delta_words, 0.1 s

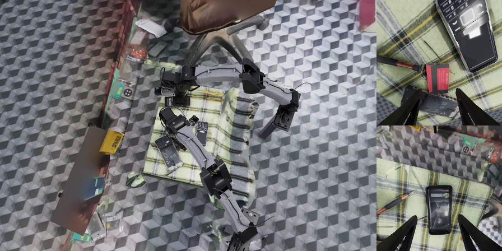R -55 1252 521, -23 97 -1, -2 0 100, 79. L -30 1259 320, 6 100 3, 77 -3 -64, 65. Camera 1296, 0 95 30, 100 0 0

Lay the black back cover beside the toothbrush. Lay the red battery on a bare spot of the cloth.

R left 3 down 15 away 8 cw 3 tipleft 1 close 1 L left 4 down 13 away 10 tipaway 2 ccw 2 tipleft 2 close 1
